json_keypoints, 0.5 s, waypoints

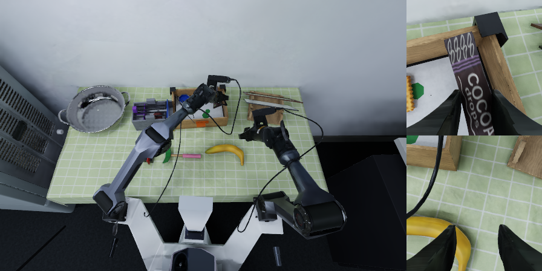R 277 -243 169, 52 11 -85, 22 -98 1, 35. L 495 -109 114, 54 -26 -80, -25 -96 15, 26. Camera -142 -29 938, 46 -2 -89, 0 -100 2
{"right": {"points": [214.5, -255.9, 270.7, 270.5, -215.9, 168.5, 282.6, -270.0, 169.1]}, "left": {"points": [430.7, -76.7, 210.1, 489.8, -130.4, 117.7, 501.1, -86.7, 110.8]}}

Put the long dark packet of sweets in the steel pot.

{"right": {"points": [214.5, -255.9, 270.6, 270.6, -215.8, 168.5, 282.8, -270.1, 169.0]}, "left": {"points": [429.5, -75.9, 213.9, 488.9, -123.7, 120.0, 496.9, -93.7, 115.0]}}
